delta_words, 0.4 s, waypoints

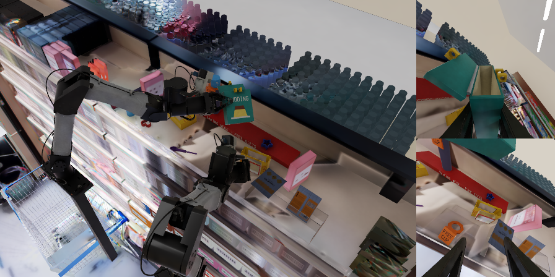R 100 867 642, 41 52 75, 90 -35 -25, 64. L 64 744 807, 96 10 25, 23 -76 -61, 36. Camera 1023, 0 75 66, 100 0 0

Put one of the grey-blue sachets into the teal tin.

R right 29 down 3 near 8 tipnear 5 cw 14 tipleft 14 close 1 L right 12 down 22 away 10 tipaway 11 ccw 9 tipright 2 close 36
